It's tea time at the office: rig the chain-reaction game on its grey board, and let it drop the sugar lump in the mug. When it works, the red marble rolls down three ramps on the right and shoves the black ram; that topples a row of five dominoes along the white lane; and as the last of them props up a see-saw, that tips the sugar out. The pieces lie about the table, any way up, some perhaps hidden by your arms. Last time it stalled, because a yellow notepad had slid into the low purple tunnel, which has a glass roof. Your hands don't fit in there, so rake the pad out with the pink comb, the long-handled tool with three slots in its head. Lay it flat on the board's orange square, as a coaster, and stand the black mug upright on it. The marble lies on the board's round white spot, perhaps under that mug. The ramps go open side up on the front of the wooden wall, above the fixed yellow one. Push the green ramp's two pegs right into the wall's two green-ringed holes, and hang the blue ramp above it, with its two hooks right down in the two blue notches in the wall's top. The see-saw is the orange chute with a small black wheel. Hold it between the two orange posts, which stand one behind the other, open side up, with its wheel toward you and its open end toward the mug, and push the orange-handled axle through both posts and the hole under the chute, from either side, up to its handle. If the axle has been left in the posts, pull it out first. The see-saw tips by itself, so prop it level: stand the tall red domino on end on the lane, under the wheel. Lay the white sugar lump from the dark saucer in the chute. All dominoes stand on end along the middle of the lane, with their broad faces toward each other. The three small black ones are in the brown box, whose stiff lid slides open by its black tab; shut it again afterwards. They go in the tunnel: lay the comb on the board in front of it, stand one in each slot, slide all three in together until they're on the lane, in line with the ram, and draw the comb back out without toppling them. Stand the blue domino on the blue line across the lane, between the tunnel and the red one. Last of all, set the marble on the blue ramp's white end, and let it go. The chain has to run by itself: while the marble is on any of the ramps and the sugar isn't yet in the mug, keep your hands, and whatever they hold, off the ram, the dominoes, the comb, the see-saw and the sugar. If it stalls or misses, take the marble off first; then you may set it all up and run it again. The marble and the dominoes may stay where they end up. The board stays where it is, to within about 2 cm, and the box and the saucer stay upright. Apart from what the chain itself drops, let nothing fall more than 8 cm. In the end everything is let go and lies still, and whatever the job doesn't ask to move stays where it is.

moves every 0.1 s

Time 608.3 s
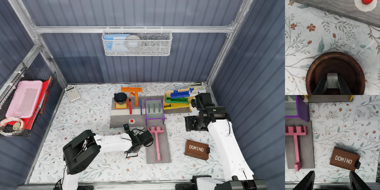C551 R565682342500595531600500502055 L482728339478587545593505535016

L500442518506505500500
L501435535510507500500
L498436546512508502500
L496448548511509504500
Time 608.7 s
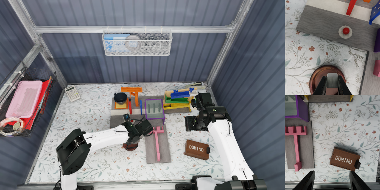C551 R565682342500595531600500502055 L484714348481584552595502532016

L496458546509509505500
L498467539508509505500
L500464544509510505500
L501461550510510505500
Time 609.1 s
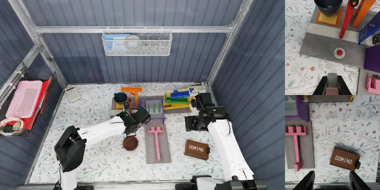C551 R565682342500595531600500502055 L482702363481578560597504525016

L501457560511510505500
L502455566512510505500
L503461560511510504500
L505468552510511503500
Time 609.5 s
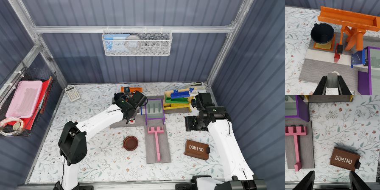C551 R565682342500595531600500502055 L481690383483571568598505519016

L506474546509511503500
L508481532507509501500
L510481534507509500500
L511480535508509499500
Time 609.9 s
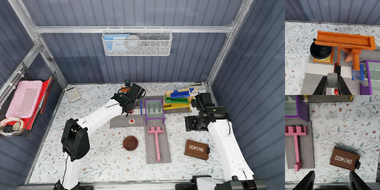C551 R565682342500595531600500502055 L481686393484567573599508513016

L513478540509510498500
L511480536508509497500
L507483530507508497500
L504486525506506497500
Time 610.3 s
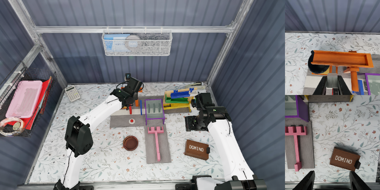C551 R565682342500595531600500502055 L481683402487563577599509510016

L503488521506505497500
L503489520506505497500
L504489517505505497500
L505489516505505496500
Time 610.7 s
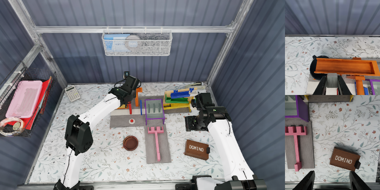C551 R565682342500595531600500502055 L478683406487561578599511508016

L506488515505504496500
L506488515505504496500
L506488515506504496500
L506489513505504496500
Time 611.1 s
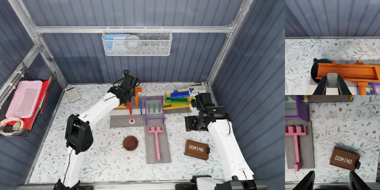C551 R565682342500595531600500502055 L477682409487560579599511508016

L507490510505503495500
L509491508504503495500
L510491507504503495500
L510491507504503495500
L510491507504503495500
L510491507504503495500
L510490507504503495500
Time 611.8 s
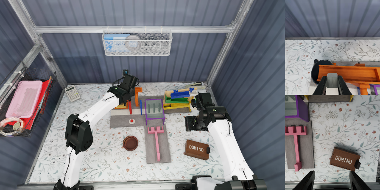C551 R565682342500595531600500502055 L477682410487560579599511508016

L510490507504503495500
L509491506504503496500
L507493505503503496500
L507494504503503497500
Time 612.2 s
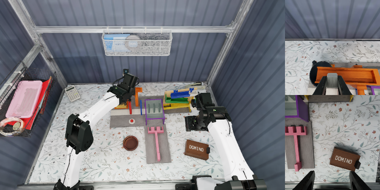C551 R565682342500595531600500502055 L477681410489559580599509507016

L506494503502503497500
L505494503502502497500
L505495503502502497500
L505495503502502497500
L505495503502502497500
L505495503502502497500
L505495503502502498500
L505494503502502497500
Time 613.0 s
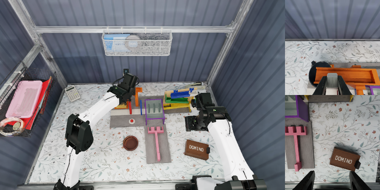C551 R565682342500595531600500502055 L478681410490559580599509506016

L504495503502502498500
L504495503502501498500
L503495503502501498500
L503495503502501498500
L503495503502501498500
L503495503502501498500
L503495503502501498500
L503495503502501498500
L503496502
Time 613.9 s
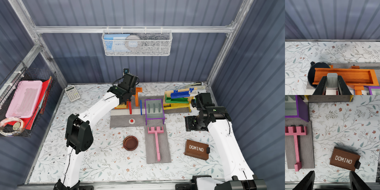C551 R565682342500595531600500502055 L478681411491558581600508506016

L502496502
L501497501
L500498500
L500498500
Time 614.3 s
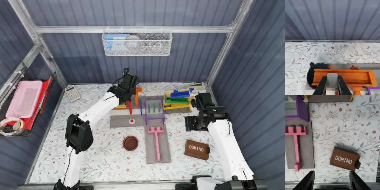C551 R565682342500595531600500502055 L479680411491558581600507506016

hold
L498505501499501501500
L497511501498501503500
L496515501497501503500
L496519500497501504500
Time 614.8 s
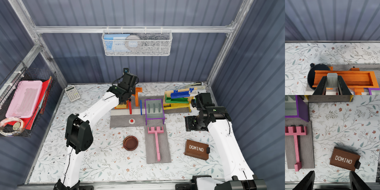C551 R565682342500595531600500502056 L478680412492558581600508505016

L497521499496501504500
L498520499496501503500
L499518499497500502500
L499518499498500502500
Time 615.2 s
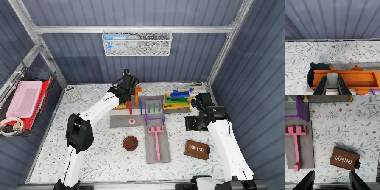C551 R565682342500595531600500502056 L478683412491559580599509504016

L499519498
L499517499
L500512500499500501500
L500508500
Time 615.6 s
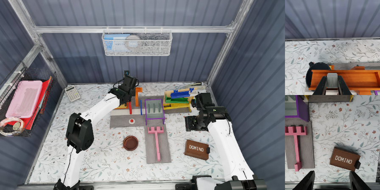C551 R565682342500595531600500502056 L478686412491559580599510504016

L499507499
L499508498
L498509498
L498509498
L498509498
L498509497
L498509497
L498509497
L498509497
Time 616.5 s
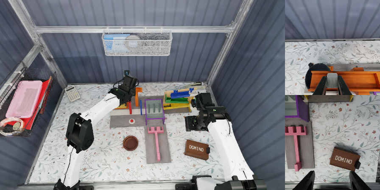C551 R565682342500595531600500502056 L478686413491558581599509504016

L498509497
L498507498
L499504499
hold
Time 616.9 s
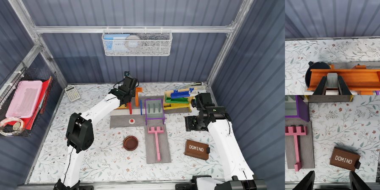C551 R565682342500595531600500502056 L478687412491559580599510504016

hold
L500501500500500500524
L499501500500500500524
L500501500500500500515
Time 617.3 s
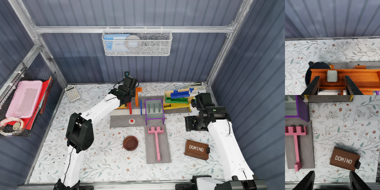C551 R565682342500595531600500502056 L478688412491559580599510504039

L500501500
L500499500
hold
R488506507505502499500
R476512514510503499500
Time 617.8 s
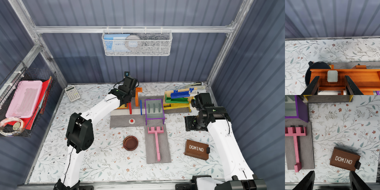C551 R564683342500595532600499502056 L478688412491559580599510504039

R468516519513505498500
R466515521514506499500 L500492493
R468513523514507500500 L500485486501499500500
R467515522513507500500 L500478479501498500500
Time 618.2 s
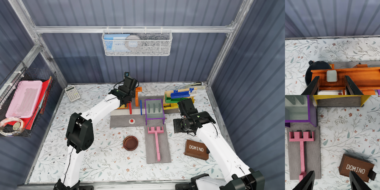C551 R552690345502592539600497502056 L477688412490560579599511504039

R475513519510506500500 L499473479502498499500
R473513518510505501495 L502472476501499498500
R470512518512505501495 L505473474500501497500
R464513517513504501500 L506475473499502497500
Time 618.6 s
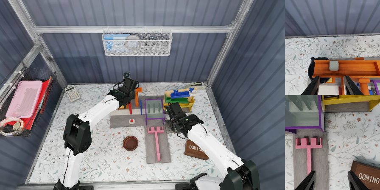C551 R542696349503589545600497501051 L478686407490561579599511504039

R461514518513504501500 L494477468497501497500
R462513520514504502500 L482479463495500496500
R463512520514504502500 L473481460493499496500
R462509521515504503493 L472482459493500495500
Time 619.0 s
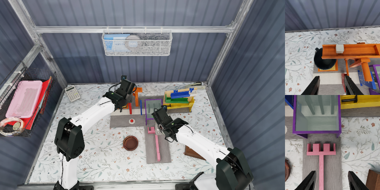C551 R530702352502585553600496502050 L473684397491566575599511502039

R460505522516504503493 L470484460493500495500
R458503523516503504500 L469489459491500496500
R470499519513503503500 L479490469493500497500
R470500518513503503500 L480491469493501497500
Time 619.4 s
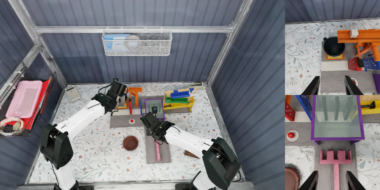C551 R519706356501580560600497502045 L465682388493572569600510501039

R467501518513503503500 L478494465492501497500
R459505518514502503500 L471496458490501498500
R468501516511502503500 L478491468493501498500
R469500517512503504500 L478489468494501498500
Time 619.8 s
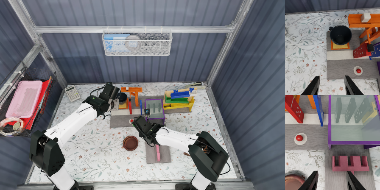C551 R510711358501576565600496503045 L457683379493577563600509500039

R466499518513503504500 L477492465492501498500
R458504518514502504500 L472496458490501498500
R455510515512501503500 L470494457489502498500
R457510516511500504500 L471494457489502498500
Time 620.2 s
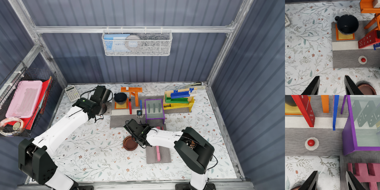C551 R498717361500571571600496504045 L448682370494582556600507500039

R457509517510500504500 L471496456489503498500
R468503514509501504500 L480498465491503499500
R475502515507501504500 L479498463491503499500
R481503517505501503500 L478497462490503498500
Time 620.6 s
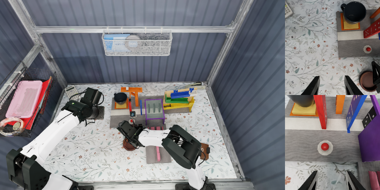C551 R489721364498568574600498505045 L441682361496587549600505499039

R481505520504500502500 L472498457489503498500
R485504516504500501500 L470496454489502498500
R491501510503500501500 L473496454489503498500
R496497507503500501500 L477498457489503498500
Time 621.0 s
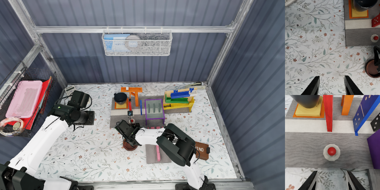C551 R485723367497567574600498506045 L431681351497591542600504499039

R496496507503501501500 L483499463490503498500
R497496506 L485500469492502499500
R497496506 L487500474493501499500
R498497506 L487500477494500499500
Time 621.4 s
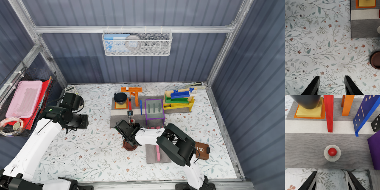C551 R485723367497566575600499506045 L425681346497593536600503499039

R498497506 L489499480495500499500
R498497506 L491499482496501499500
R497497506 L493498483497501499500
R498497506 L493497484497500499500
